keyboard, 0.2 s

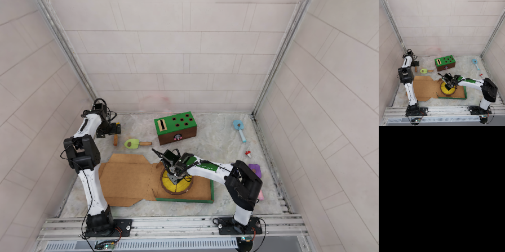R -60 823 341, -18 97 19, -74 0 -67, 27. L -486 821 616, -8 97 23, -96 -1 -27, 92. Camera 893, 1 77 64, 100 -1 0

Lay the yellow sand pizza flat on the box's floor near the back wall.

R> f11 x27
